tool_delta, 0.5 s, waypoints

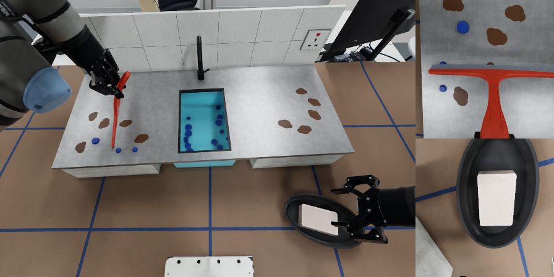R 323 528 86, -45 88 14, -28 1 -96, 80. L -256 413 390, 21 98 0, -11 2 99, 35. Camera 700, -1 87 49, 100 1 0

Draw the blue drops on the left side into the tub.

R500500500500500500501 L639454457498498490465
